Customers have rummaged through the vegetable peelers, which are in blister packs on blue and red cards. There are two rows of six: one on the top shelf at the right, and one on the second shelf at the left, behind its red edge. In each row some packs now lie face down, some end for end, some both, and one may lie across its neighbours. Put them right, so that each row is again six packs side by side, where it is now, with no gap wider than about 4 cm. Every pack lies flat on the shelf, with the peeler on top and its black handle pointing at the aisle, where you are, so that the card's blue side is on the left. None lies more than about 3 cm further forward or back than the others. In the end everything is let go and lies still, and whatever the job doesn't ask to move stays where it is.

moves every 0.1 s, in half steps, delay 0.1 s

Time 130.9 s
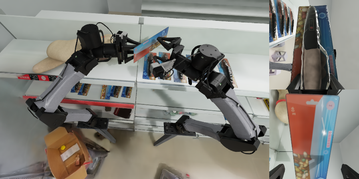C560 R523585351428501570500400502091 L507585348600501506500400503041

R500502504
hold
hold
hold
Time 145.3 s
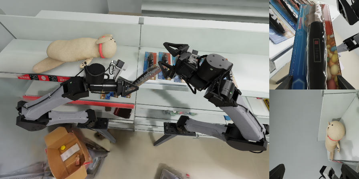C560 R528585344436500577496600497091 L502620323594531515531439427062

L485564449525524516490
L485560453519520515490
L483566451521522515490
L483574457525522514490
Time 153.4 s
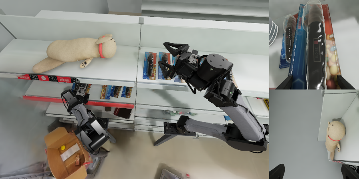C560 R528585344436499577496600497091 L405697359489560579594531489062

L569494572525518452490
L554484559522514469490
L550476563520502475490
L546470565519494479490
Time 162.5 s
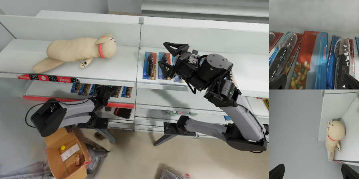C560 R528585344436499577496600497091 L448693370493545589600502507089

L476510496500490504500
L478510495500492504500
L486506497500494502500
L494502498
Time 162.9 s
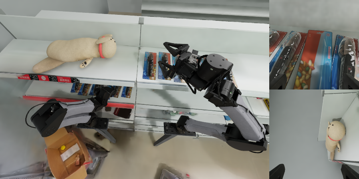C560 R528585344436499577496600497091 L446694370489545589599503510089

hold
hold
hold
hold
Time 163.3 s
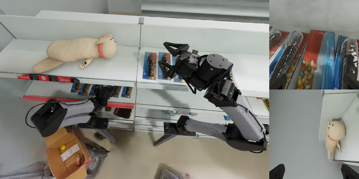C560 R528585344436499577496600497091 L445694370488544589599504512089

L505510512496508496500
L506518526492516493500
L510522533491522491500
L522520533495532488500
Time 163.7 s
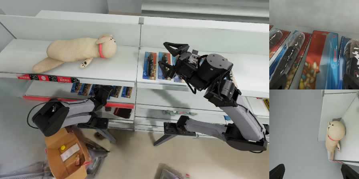C560 R528585344436499577496600497091 L442695372487546588599502514089

L532510530499538488500
L534496530505538488500
L536486524507532490500
L535488514506526494500
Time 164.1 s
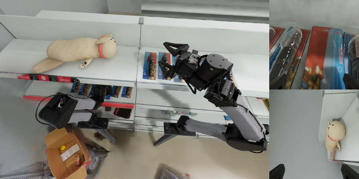C560 R528585344436499577496600497091 L441700376495550586600498506089

L530506502496522498500
L524524494486518501500
L518528493484516503500
L515528491482514503500
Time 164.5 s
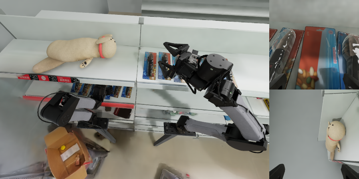C560 R528585344436499577496600497091 L444701376501551586600497500089

L513528491482512505500
L513528491482512505500
L514524493482512503500
L516516499486512501500
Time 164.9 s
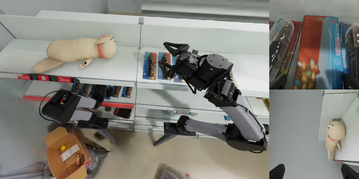C560 R528585344436499577496600497091 L443706374501558581600499499089

L516514499488510501500
L516516497486510503500
L516516497488510503500
L516508501490510501500
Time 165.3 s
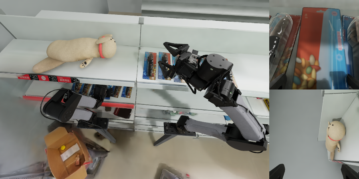C560 R528585344436499577496600497091 L443708373501562579600501499089

L516502503494510498500
L516498505496510498500
L516498505496510498500
L516498505498510498500
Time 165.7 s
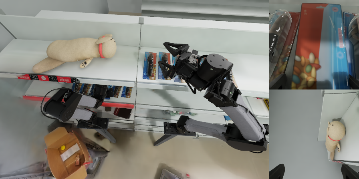C560 R528585344436499577496600497091 L443708373501563578600501498089

L516496505498510498500
L516496505498510498500
L514496505498508500500
L508498503
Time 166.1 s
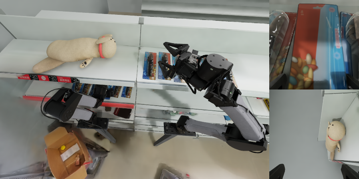C560 R528585344436499577496600497091 L445708374504563578600500495089

hold
hold
hold
hold
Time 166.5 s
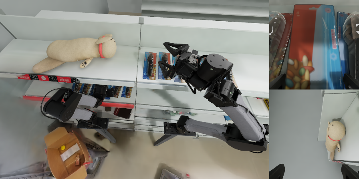C560 R528585344436499577496600497091 L445708373505564577600501494089

hold
hold
L500498500500498500460
L500498500500498500460
L500498500500498498460
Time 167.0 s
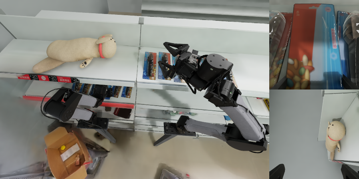C560 R528585344436499577496600497091 L445708373504564577600501494067

L500498500502498498460
L500498500502500498460
L500498500502500500460
R498502504500498498500 L500470496514490499490
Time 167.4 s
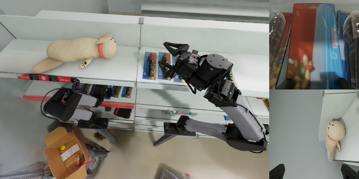C560 R528585344436499577496600497091 L445708373504564577600501494061

R497502508500496498500 L497444490526480500490
R496500506 L495448490524480500490
R492502504500492498500 L481456485522474503490
R488500503500488498500 L467474480516470507490
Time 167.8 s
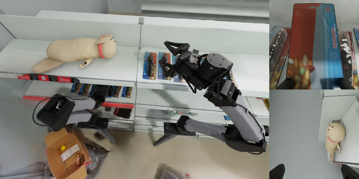C560 R529585345437499578496600497091 L448699374504553585600498497061

R490500503500488500500 L471472478518472507490
R490498499500490500500 L471480482514476505490
R488498497502490500500 L477498477507482512490
R490498497502490500500 L484512475501490516490
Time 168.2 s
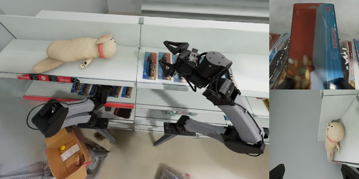C560 R529586346435500576496600497091 L448693373496545589600498505061

R490498499502492500500 L492514474497496516490
R492498501502492500500 L491512477497498514490
R490498501502492500500 L491512479499498514490
R492498501502494500500 L495510478499500514490
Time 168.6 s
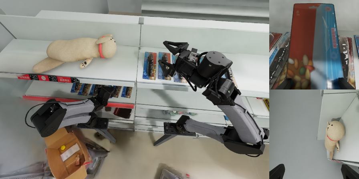C560 R529586346434500575497600497091 L449693370495545589600504504061

R490498501502494500500 L495512480499500514490
R492496499502494500500 L491512483499498512490
R492496501502494500500 L487508489499496510490
R494496500 L485508491501494508490
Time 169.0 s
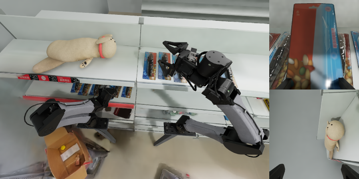C560 R528586346433501574497600496091 L451694368495546589600508501061

R496494498 L486506493500494506490
R498492498 L488504495502494504490
R500494498 L486504495500494504490
R500494500 L488504497500496504490
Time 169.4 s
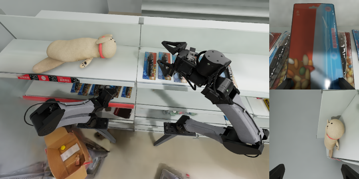C560 R527586346432500573497600497091 L450694367494546589600509502061

R502496500 L490504497
L492504497
L494504496
L496504496
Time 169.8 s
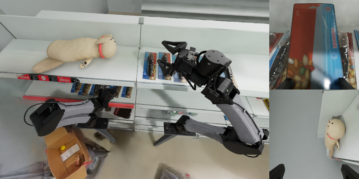C560 R527586346432500573497600497091 L449694367493545589599510503061

L498504498
hold
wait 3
R500500502 L529496488500514504490
R500500504500498500500 L557490476500526506490
